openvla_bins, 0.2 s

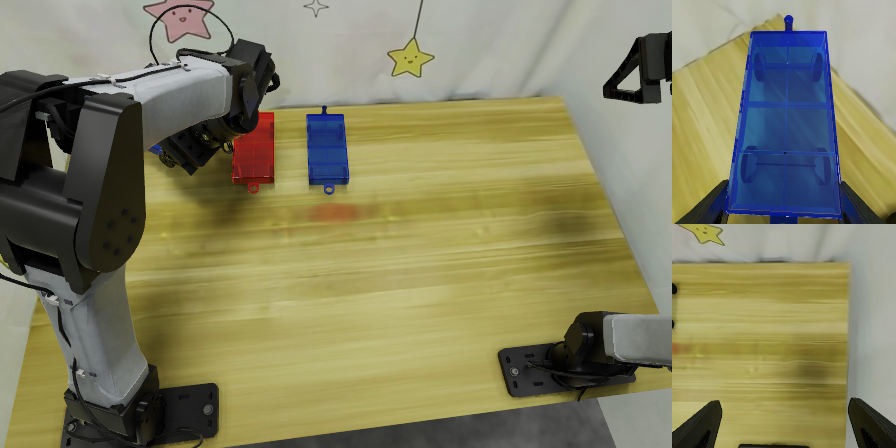R 372 -163 480, -14 0 99, 99 -8 14, 92. L -256 -138 675, -67 5 74, 46 -75 47, 71. Camera 631, 6 -45 -89

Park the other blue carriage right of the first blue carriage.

128 128 128 128 128 128 254 129 127 127 128 129 128 82
